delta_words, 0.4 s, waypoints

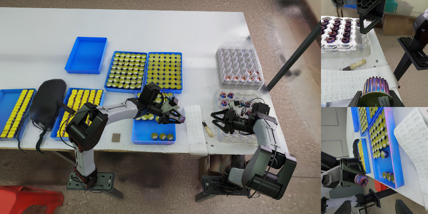R 246 766 389, -83 37 42, 34 93 -16, 54. L 89 785 396, 91 33 -26, -23 -14 -96, 33. Camera 913, 0 86 51, 100 0 0

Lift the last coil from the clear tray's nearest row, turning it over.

R right 120 down 23 near 6 tipnear 3 ccw 2 tipright 29 close 16 L left 69 down 21 near 9 tipaway 8 ccw 5 tipleft 25 close 11
